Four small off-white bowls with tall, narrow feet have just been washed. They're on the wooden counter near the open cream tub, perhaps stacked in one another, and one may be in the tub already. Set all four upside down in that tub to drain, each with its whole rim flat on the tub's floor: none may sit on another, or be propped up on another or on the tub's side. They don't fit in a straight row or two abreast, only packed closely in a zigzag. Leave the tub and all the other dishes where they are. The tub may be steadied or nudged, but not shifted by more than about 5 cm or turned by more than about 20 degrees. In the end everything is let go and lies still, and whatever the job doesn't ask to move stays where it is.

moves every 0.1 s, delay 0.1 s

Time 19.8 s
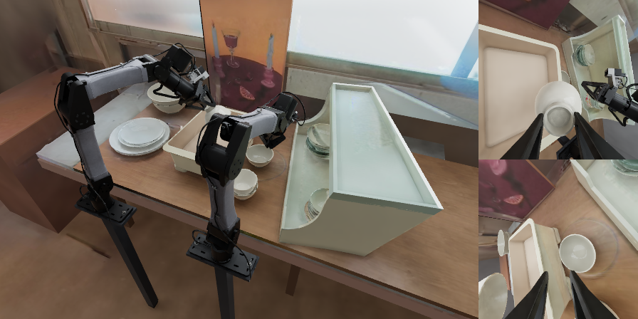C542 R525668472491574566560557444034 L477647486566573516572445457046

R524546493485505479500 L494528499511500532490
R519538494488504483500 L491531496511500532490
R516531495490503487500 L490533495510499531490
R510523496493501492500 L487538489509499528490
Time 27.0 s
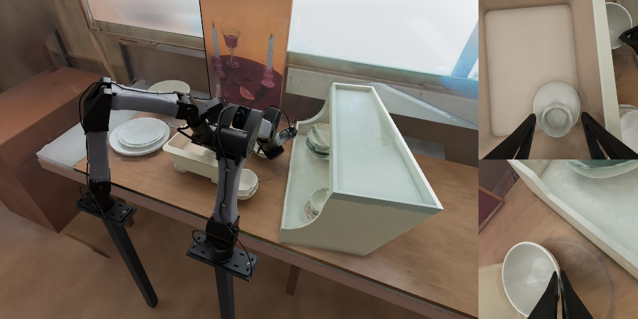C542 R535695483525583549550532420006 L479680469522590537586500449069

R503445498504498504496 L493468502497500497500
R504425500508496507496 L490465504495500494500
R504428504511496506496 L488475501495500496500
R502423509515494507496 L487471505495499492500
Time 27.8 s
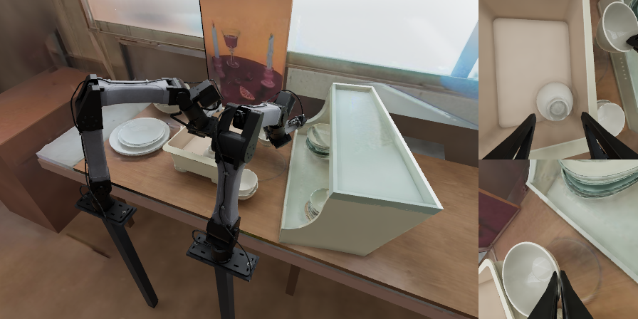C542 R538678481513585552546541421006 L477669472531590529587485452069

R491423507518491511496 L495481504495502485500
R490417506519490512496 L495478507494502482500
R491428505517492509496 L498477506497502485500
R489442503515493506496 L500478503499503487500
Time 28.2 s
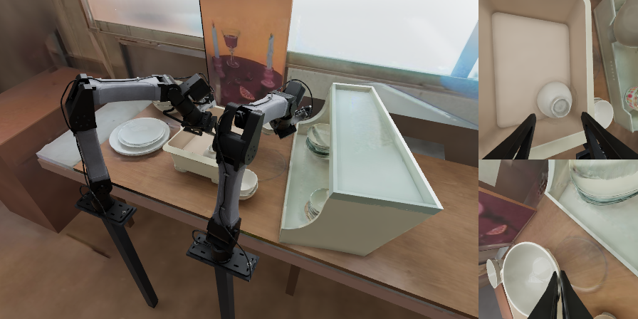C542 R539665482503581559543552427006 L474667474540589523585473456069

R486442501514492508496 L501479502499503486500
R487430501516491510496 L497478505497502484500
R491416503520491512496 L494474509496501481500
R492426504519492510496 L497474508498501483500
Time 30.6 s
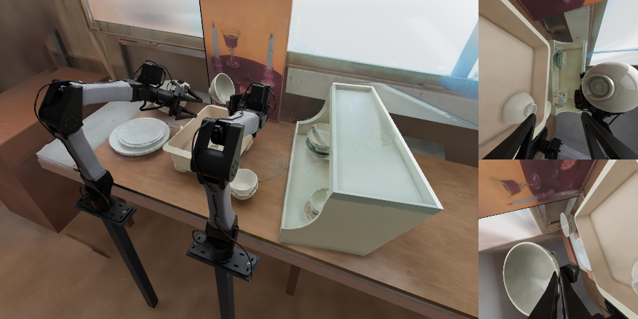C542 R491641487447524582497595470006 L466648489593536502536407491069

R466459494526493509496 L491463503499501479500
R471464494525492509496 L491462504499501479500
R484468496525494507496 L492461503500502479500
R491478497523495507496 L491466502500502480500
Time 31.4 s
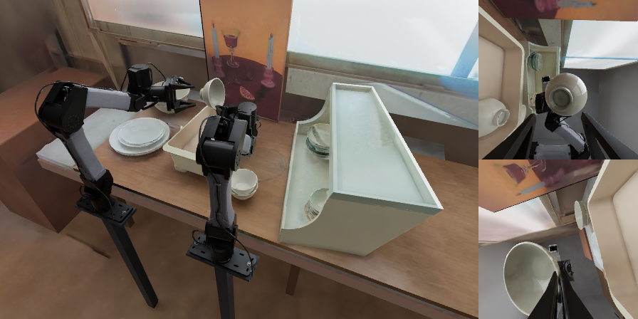C542 R482647488442498582479597487006 L463637494600506502506400503069

R491477491516494500496 L493485502500501490500
R491480491515495500496 L492486502501500491500
R492480491514495500496 L493488500501500493500
R492479492513495499496 L493488500502500493500
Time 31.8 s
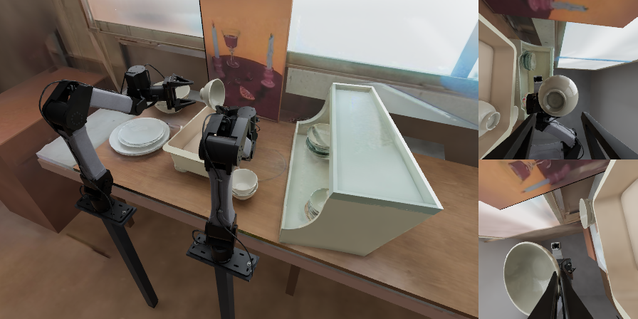C542 R482647488442492581476597492006 L462634495600498502498400507069

R492478492512495499496 L493490501501500493500
R492478492511495498496 L493494501501499494500
R492479492511496498496 L493495500502499496500
R493480492510496498496 L494495499503499497500
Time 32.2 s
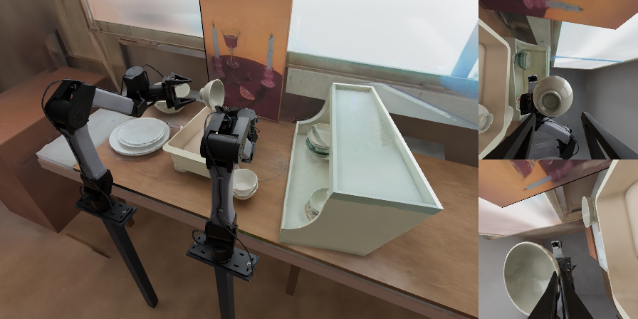C542 R482647488441489580475597495006 L462633495600493501493401509069

R493481492509496498496 L494495500503499498500
R493481493509496498496 L494497500503499499500
R493481493509496498496 L495498500503499499500
R494483494508497498496 L496498500
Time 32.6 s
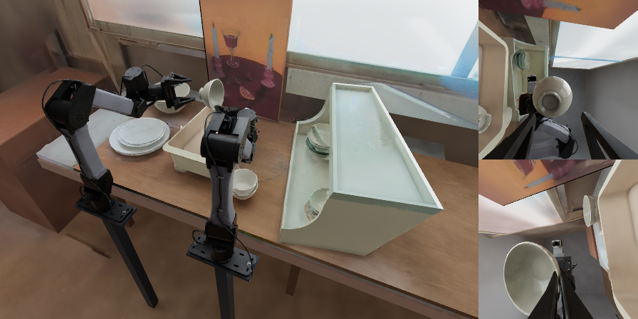C542 R481646488440488579476597497006 L461632495600492501492401508069

R495486495506498498496 L497498498
R497490497504499499496 L498497499
R499492498 L499498499
R500493499 L500498499
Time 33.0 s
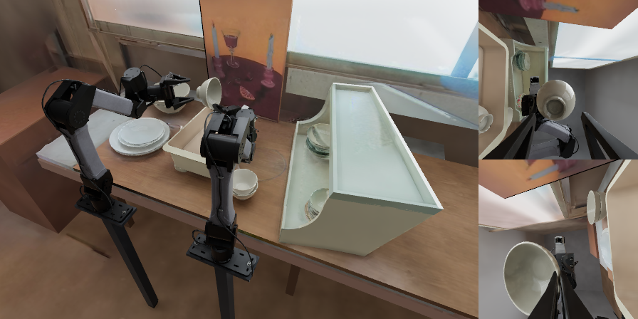C542 R480644487438485577477597500006 L460632495600492501491401507069

R501494500 L500498499
R501495500 L500498499
R501495500 L500498499
R501495500 L500498499
R501496500 L500498499
R501497500
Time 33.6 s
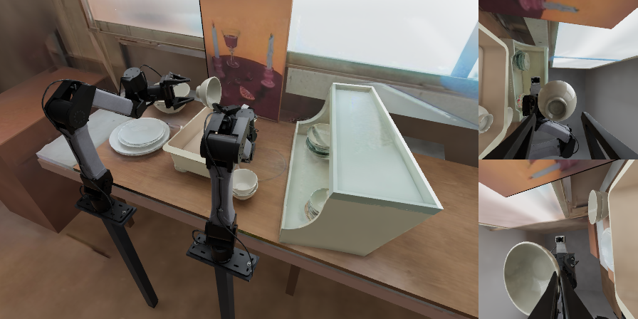C542 R480643486437484576477597501006 L460632495600492501491401507069

R501498501
hold
hold
hold
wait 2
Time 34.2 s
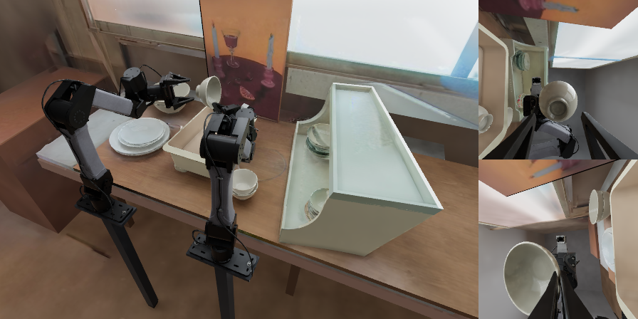C542 R479642486437484576477597502006 L460632495600491501491401507069

hold
hold
hold
L503501498
L505501497499499499500
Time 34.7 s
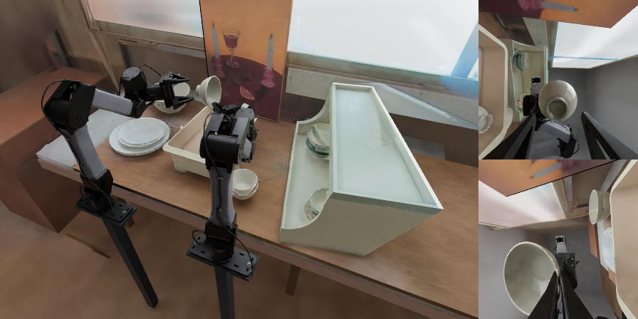C542 R480642486437484576477597502006 L460631495600491501491401506069

L510501494498498499500
L514501492498497498500
L514500494498496498500
L512500498498495498500
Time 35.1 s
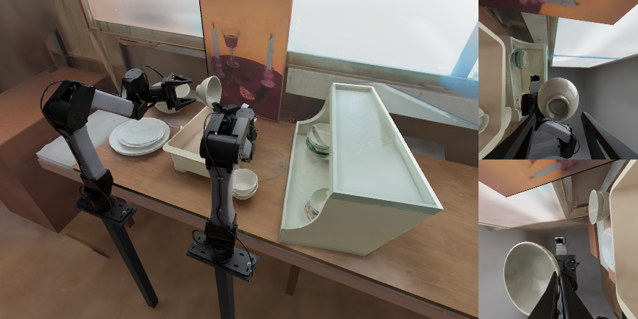C542 R480642486437484576477597501006 L463632492600491500491401507069

L509500501499495499500
L509500502499495499500
L509501501499496499500
L507502502498496500500
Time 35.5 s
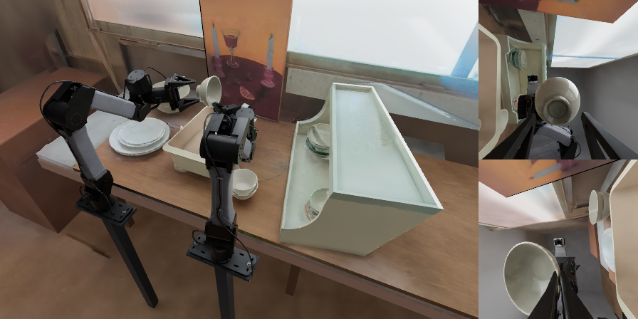C542 R480642487438484576477597502006 L466631490599489502489401506069

L507503502498496500500
L507503502497496500500
L506503503497497500500
L504503503497497501500
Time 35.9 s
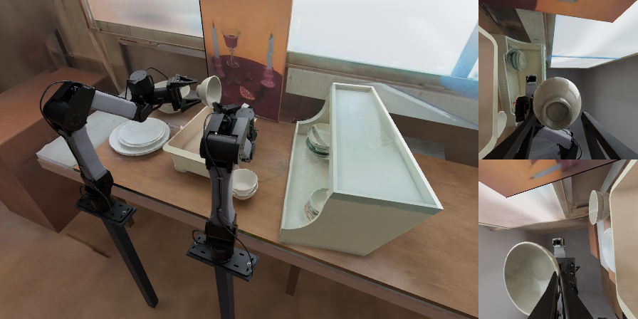C542 R480642487438484577477597502006 L468630490599489503488401505069

L502503504497497501500
L502503504497497501500
L502503504498498500500
L502503503
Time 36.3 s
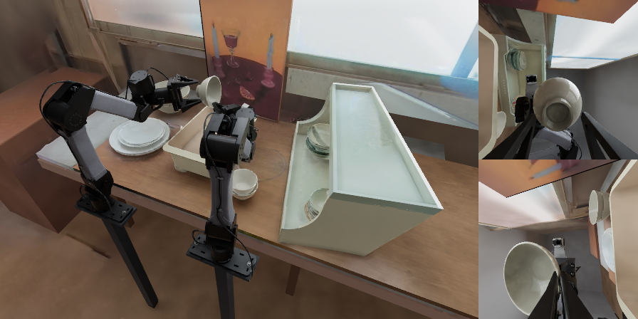C542 R480642487438484577477597502006 L468631490599489503489401506070

L502503503
L502503502
L501503502
L501503502
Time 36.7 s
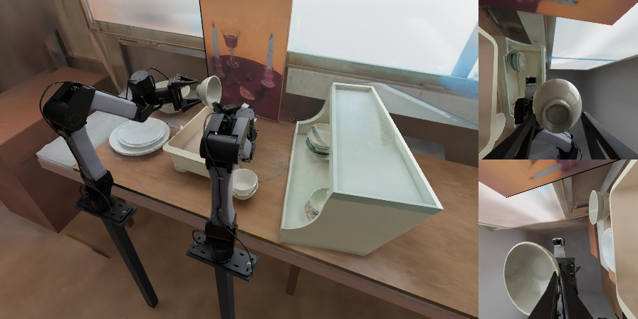C542 R480642487438484577477597502006 L468630490599489505488401506070

L501503501
L501503501
L501503501
L501503501
L501503501
L501503501
L501503501
L500502501
hold
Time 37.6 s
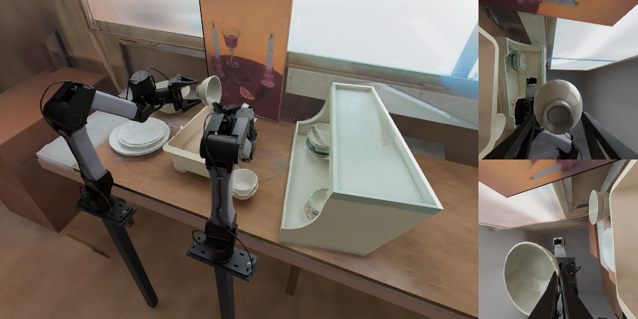C542 R480642487438484577477597502006 L468631491599489505489401507070

hold
hold
L500500500500500500460
L500500500500500500460
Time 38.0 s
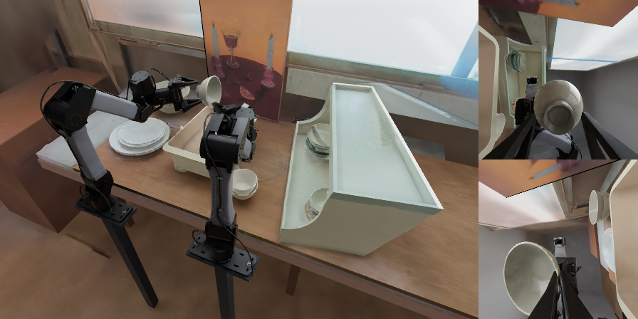C542 R480642487438484577477597502006 L468631491599489505489401507060

L500500500500500500460
L500500500500500500460
L500500500500500500460
L500500500500500500460
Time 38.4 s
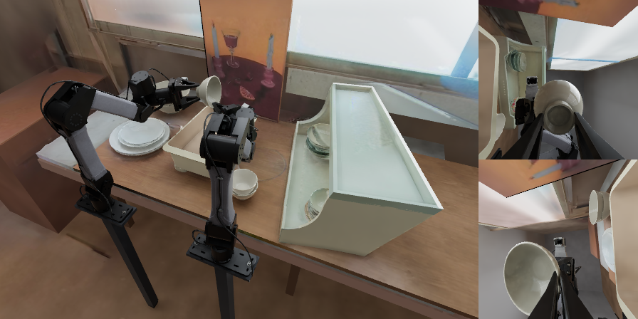C542 R480642487438484577477597502006 L468631491599489505489401507046

R500500500500500500530
R500500500500500500530
R500501500500500500520
R500507500 L499495498
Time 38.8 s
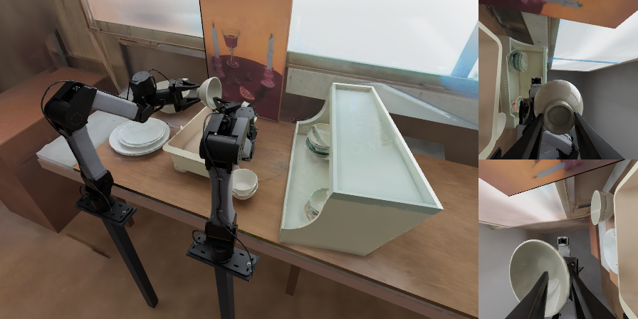C542 R480640486438483576477597504034 L469633491599490505490401509046

R500509500 L499494498
R500508500 L499494498
R503509498 L497495499
R506508495 L496495499
R513509488497499498500 L493496501503500501490
R520509481497499497500 L490496501504500502490
R525509472494499492500 L489497501506500508490
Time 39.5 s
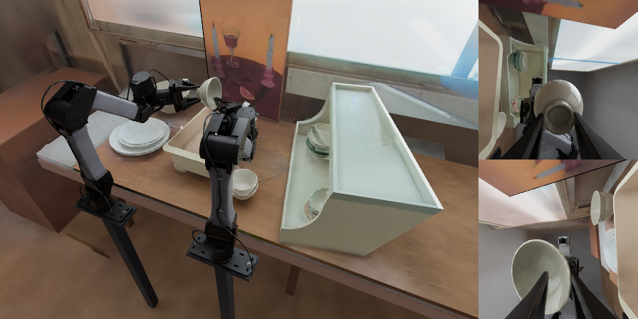C542 R482641486438483577478597503034 L469633491599491505490401510046

R524506466493498487500 L488496503509500513490
R519511463491496481500 L491493501512500518490
R512527464485494478500 L495486498516501521490
R509544468480494477500 L496488495518502523490
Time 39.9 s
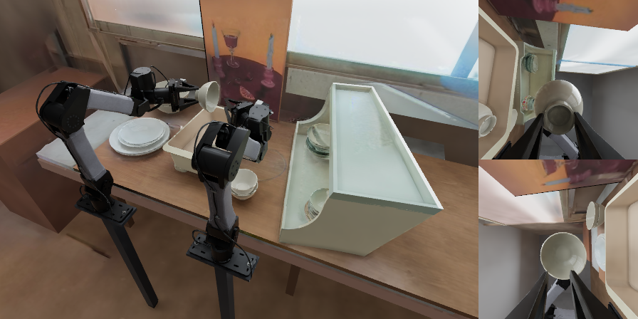C542 R492636476440492579492600505034 L467635493600504507504400507046

R509549468479493477500 L495494494517502526490
R509551464479493476500 L495502495515501527490
R510551459479493475500 L495504493514501529490
R509549453479493474500 L495505492514501529490
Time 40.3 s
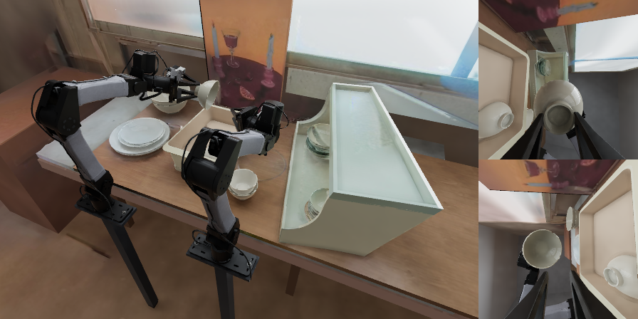C542 R498643471441516579515599492034 L466632494596526510526404492046

R508547450479493473500 L495507493513501529490
R507546449479493472500 L494511496512501529490
R505543449480493474500 L494514498511501530490
R504540451481493476500 L493511498511501530490
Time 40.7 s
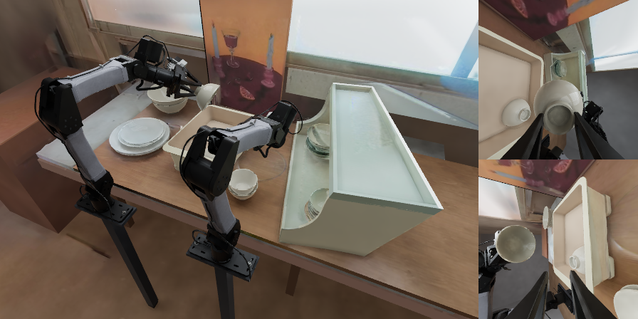C542 R504653462449544574542588477034 L466632493586548515551416481046

R506535454483494477500 L493507498512501529490
R508531457484494477500 L492505498512501529490
R508530458484494477500 L491504499512501529490
R509532458483495477500 L491504500512500529490
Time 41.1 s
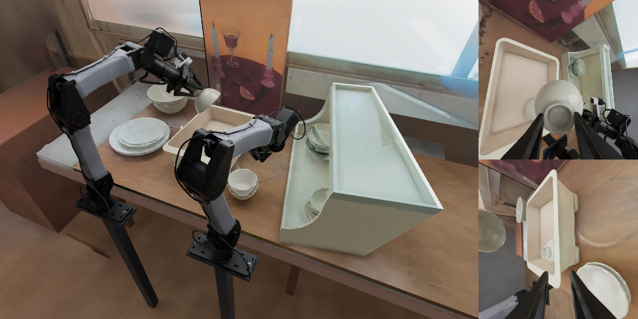C542 R508662452463566566565569468034 L467634493570568521571435473046

R509534457483496478500 L490505500512500529490
R508538456482497479500 L488505500512500529490
R509539455481497480500 L487505501512500529490
R508535459482497482500 L488511502511499527490
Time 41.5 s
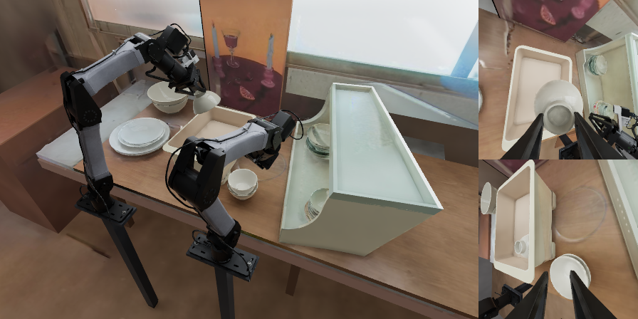C542 R513668443483580558581545462034 L467635493551581529585459466046

R507532463484497484500 L489517503509499526490
R503526471487497490500 L490530503506499522490
R499521478490497494500 L493537505505499518490
R497515485493498498500 L493529505504500512490
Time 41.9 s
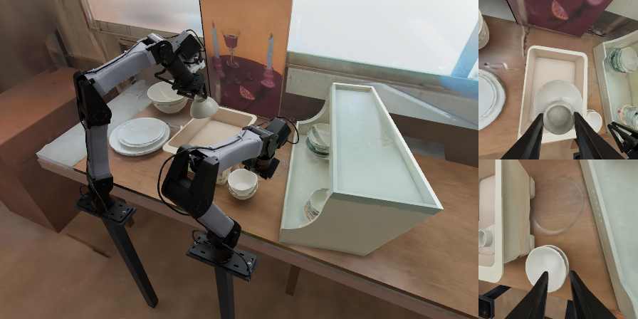C542 R517674436498588548588525459034 L466642492532588535591481464046

R494512488495498500500 L498530507504500509490
R493510490496498502500 L505528510505501506490
R492510491496497503500 L507525509505501505490
R491511492496497504500 L507526508504501505490
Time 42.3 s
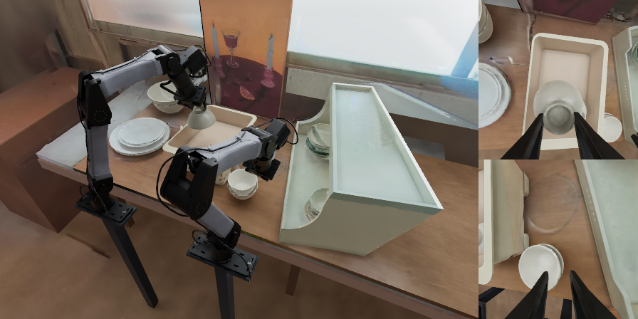C542 R518675434501589546589520458034 L465653492522591535593491465046

R491510492496497504500 L508525509504501504490
R491509492496498504500 L506526509503501504490
R492507494497499504500 L505524508503501504490
R493505494497499504500 L505519507503501504490
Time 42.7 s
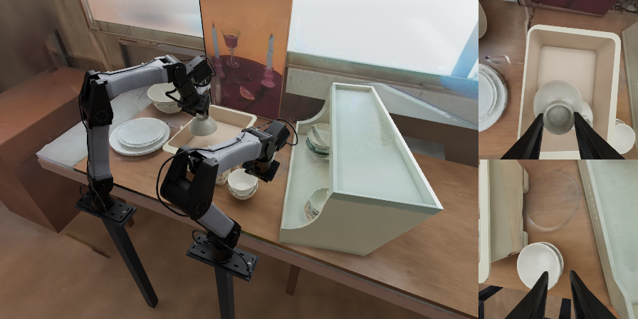C542 R517676434501589545589520459034 L466661493519592535593495464046

R494504496498499503500 L505515506503501503490
R496502497 L504513506503501503490
R497502499 L502513505503501504490
R498501500 L501512505503501504490
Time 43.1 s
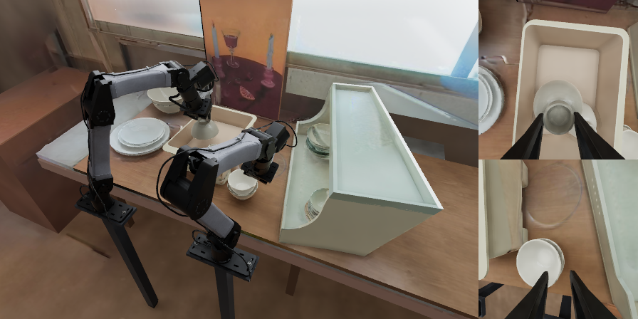C542 R516677432499590543589521460034 L467666494518592536593496464046

L501512504502501504490
L501511504502501504490
L501510504502500504490
L500509504502500503490
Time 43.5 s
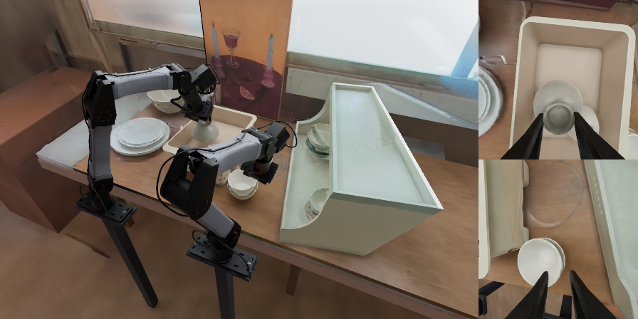C542 R516677432498590543589521460034 L468668494517592536593497464046

L499507503502500503490
L499505503502500503490
L499504503502500503490
L499503503502500503490
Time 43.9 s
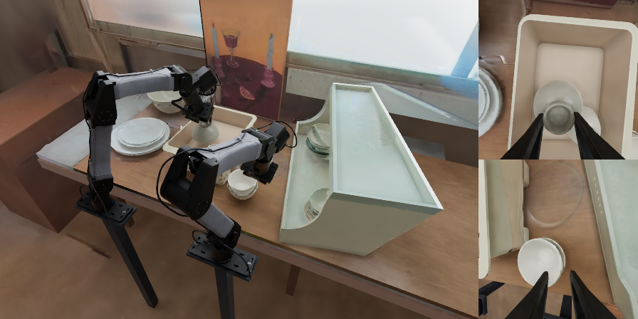C542 R516677432498590543589521460034 L468669494516592536593498464046

L499503503
L499503503
L500502502
hold
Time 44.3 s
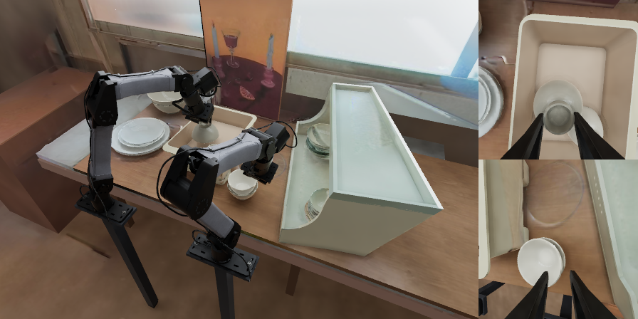C542 R516677432497590543589522460034 L467670495514592537593500464046

hold
hold
hold
hold
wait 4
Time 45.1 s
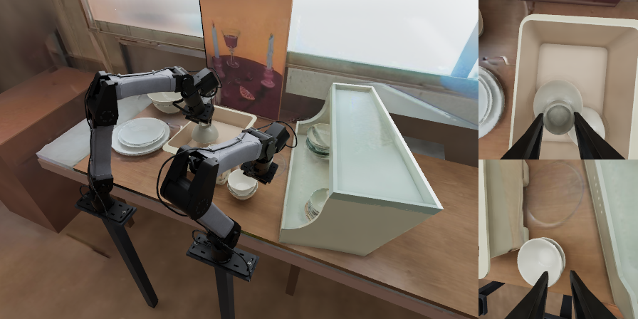C542 R515678432497590543589522460034 L467670495513592538593501464046

hold
R500503501 L500501500
R500506502 L499503499
R500512504502500499500 L497509498
R501515507503500499500 L494516497500500499490
R501515508504500498500 L490520495
R503511510504500498500 L490516494501500499490
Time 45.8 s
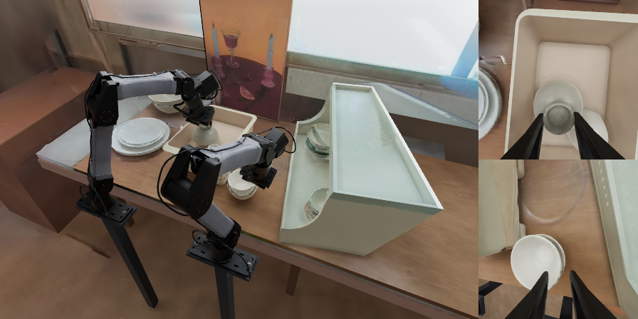C542 R514683431496591541589522460034 L467675495513592537593502464046

R503507511505501497500 L493505497503500496490
R504502511505501498500 L497494499504500495490
R503501509504501498500 L496493499504500495490
R502500509504500498500 L495495498503500496490
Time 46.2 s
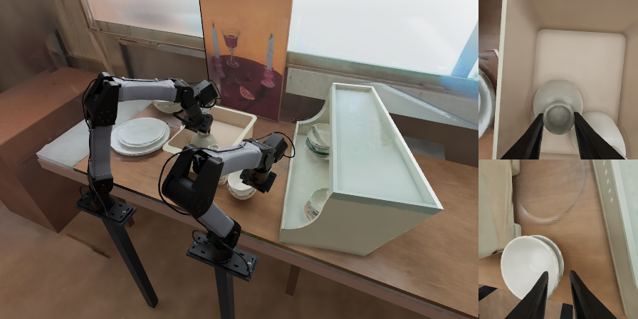C542 R515687431497591542589522459034 L465681494512592537593502464046

R501502508503500498500 L492497496502500497490
R500502507 L492498496
R500500507 L491499496
R501499507 L490501495
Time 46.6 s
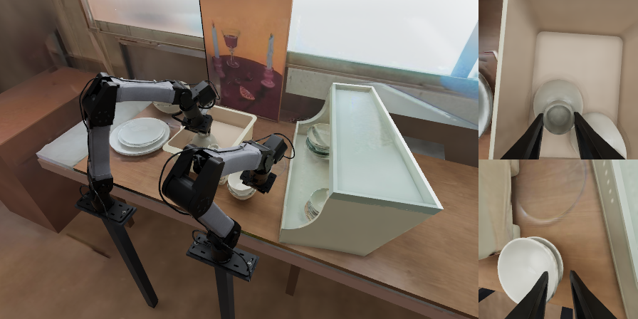C542 R515688432497590543589522459034 L465681494515591539593501464046

R501498507 L490501495
R500498506 L490502495
R500498506 L490502495
R500498506 L490502495
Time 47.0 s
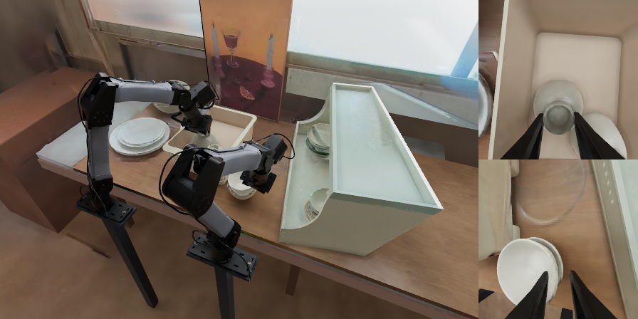C542 R515688432498590544589522459034 L465681494516590540593500463046

R501498505 L490502495
R501499503 L490502495
R501499501 L491502495
L492502495
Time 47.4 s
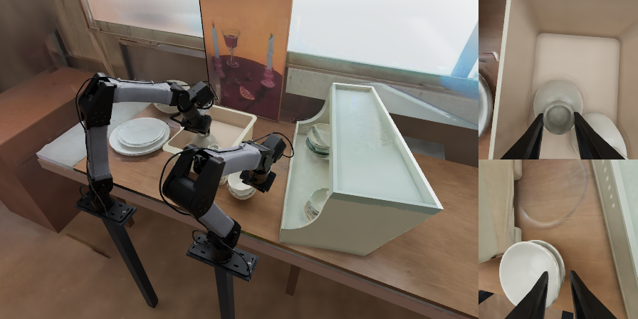C542 R515688434498589545589522460034 L465681493517590541593499463046

L494503496
L494503496
L495502496
L496502496
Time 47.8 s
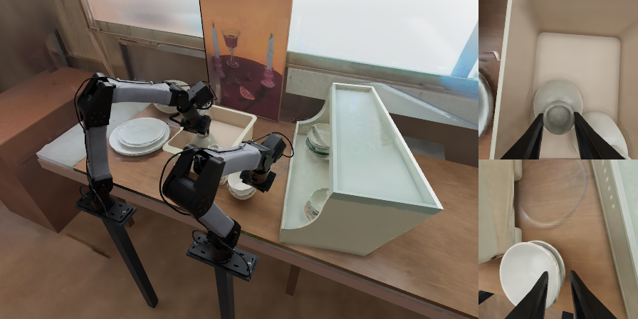C542 R515688434498589545589522460034 L464681493517590541593499463046

L497502497
L497502498
L497502498
L498501498
L498501498
hold
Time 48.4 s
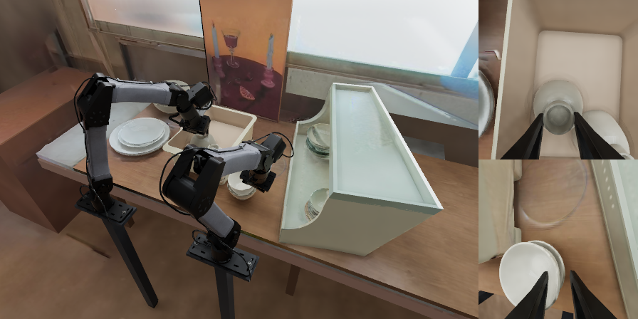C542 R515688434498589545589522460034 L464681493516590540593500463046

hold
hold
hold
R500500500500500500466 L501500500500500500525
R500500500500500500466 L501500500500500500525
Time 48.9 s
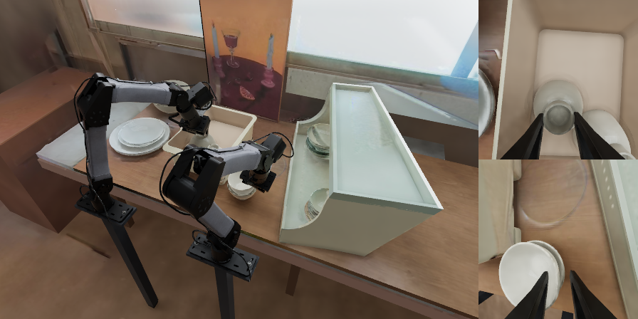C542 R515688434499589545589522460023 L463681493516590540593500463046

R500500500500500500488 L501500500500500500522
L504498502
L505497503502500497500
R500499500 L505497503502500497500
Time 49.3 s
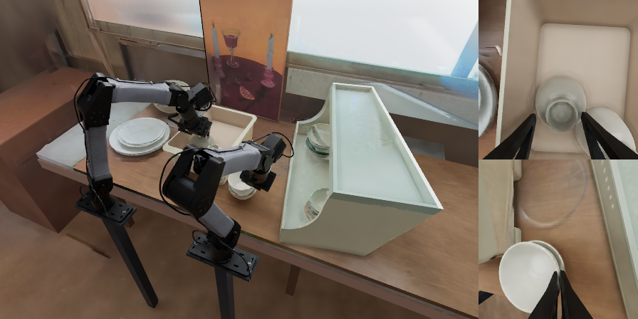C542 R515688434499589545589522460005 L462682491513591538593502463069

R501496500 L505494504502500497500
R501492500 L506490504502500497500
R503479499 L506479504502500497500
R504467498 L506468504501500496500
R506451499501500501496 L505459504500500493500
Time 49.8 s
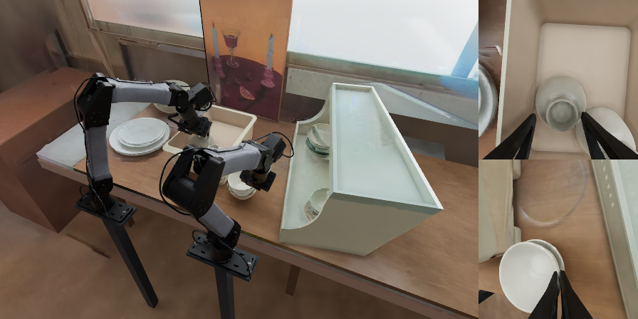C542 R515687433498590543589522459005 L462681492513591539593502463069

R507440502503499501496 L503456502497500490500
R503439504505499505496 L498461500494500485500
R495443505506497510496 L498464499492501481500
R490459504505497512496 L500473498493501483500
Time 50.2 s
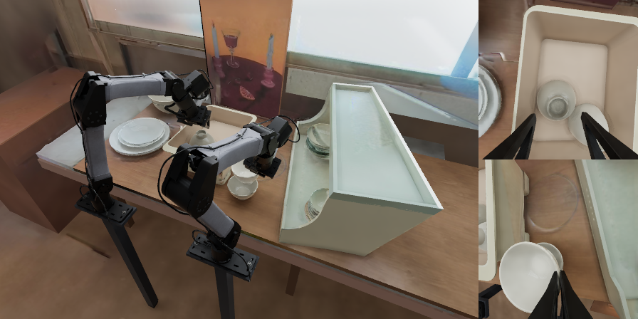C542 R518671434500589545588521458005 L463670493522590537593492464069

R484463509506496517496 L504477496492502482500
R481461513508496521496 L506480495490503480500
R483462515509496519496 L505484497491503482500
R482457517512496521496 L506479499492502479500
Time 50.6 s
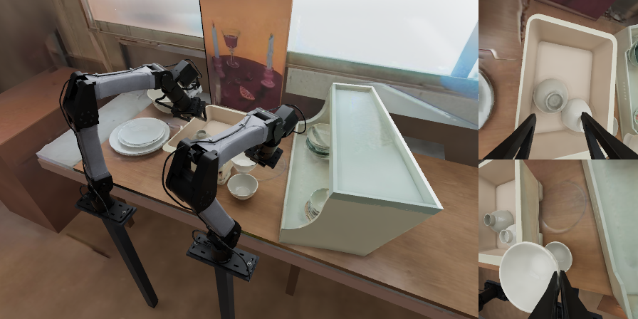C542 R517661436489587548586533461005 L461664493535589530591475466069

R479455518512496524496 L510475499493503476500
R481459516511497522496 L511476499494503477500
R480455519513497524496 L511473500494502475500
R477453519513498526496 L512470501493502473500
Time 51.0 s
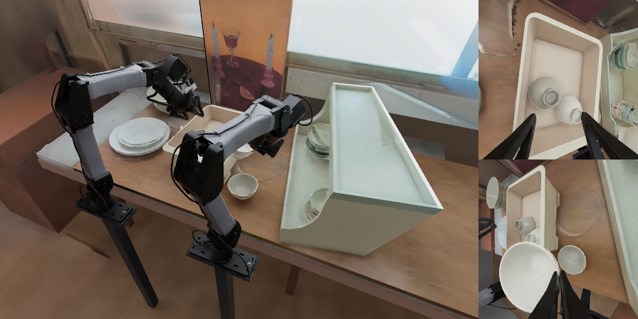C542 R514652441475580554581548466005 L460661493548584523586459469069

R480457517511499524496 L512473501494502477500
R477460523513499526496 L512469502494502474500
R472463529514498529496 L512467500493503472500
R467468537515497532496 L510464500492502470500
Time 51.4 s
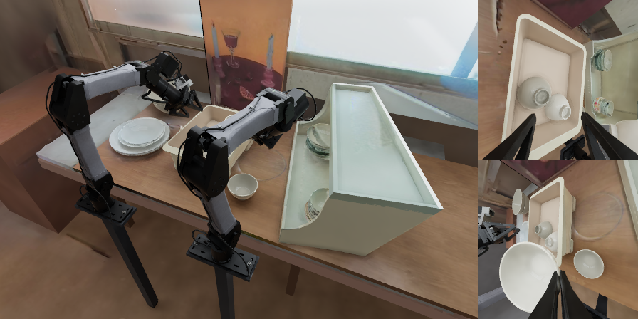C542 R511644446462570560571564471005 L461656493563576516577442474069

R465471543516496532496 L510461501492502469500
R473474537515497526496 L511464500495503473500
R475479537515498526496 L511464500495504473500
R475480540515498526497 L510463500495504473500
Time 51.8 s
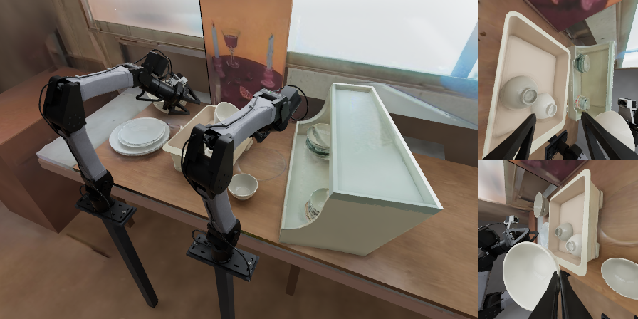C542 R502642455447555565555580477005 L461651493578562511563424482069

R477480536515497523497 L508466500496504476500
R476474538517497523497 L507463500496504475500
R477470540519497523497 L506460500496504473500
R479471534518496520497 L505463500497503476500
